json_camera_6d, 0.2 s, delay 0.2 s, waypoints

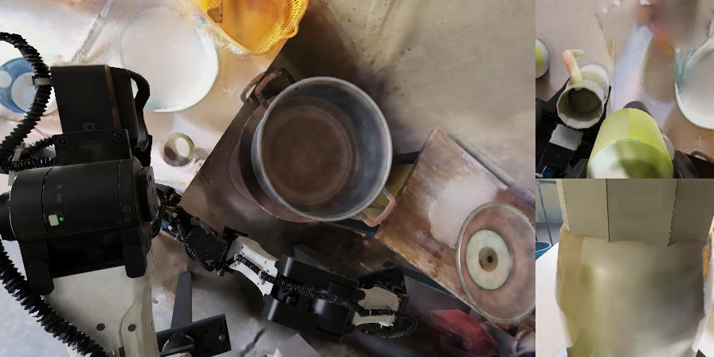R -275 28 614, -81 -56 -16, 54 -83 15, 61. L -208 -17 430, -41 -14 90, 17 -98 -8, 53. Camera 714, 24 -3 -97
{"right": {"position": [-0.275, 0.028, 0.614], "rotation": [0.215, -0.039, -0.976, 0.544, -0.825, 0.153], "gripper": 0.061}, "left": {"position": [-0.208, -0.017, 0.430], "rotation": [-0.898, -0.119, -0.423, 0.166, -0.983, -0.076], "gripper": 0.053}}

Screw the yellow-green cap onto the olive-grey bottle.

{"right": {"position": [-0.275, 0.029, 0.614], "rotation": [0.218, -0.037, -0.975, 0.551, -0.820, 0.154], "gripper": 0.021}, "left": {"position": [-0.214, 0.023, 0.429], "rotation": [-0.899, 0.073, -0.431, -0.030, -0.994, -0.105], "gripper": 0.012}}
